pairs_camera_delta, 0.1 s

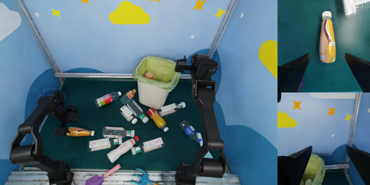R 272 -170 717, 9 -75 65, 100 8 -5, 79. L -402 197 856, 11 64 76, -6 77 -64, 77. Camera 889, 1 -65 -76

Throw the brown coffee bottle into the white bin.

R: position x=+0 y=+0 z=+0 rotation rx=+0.1 ry=+0.0 rz=+0.0 | L: position x=+0 y=+12 z=+16 rotation rx=+0.0 ry=-0.3 rz=-0.3
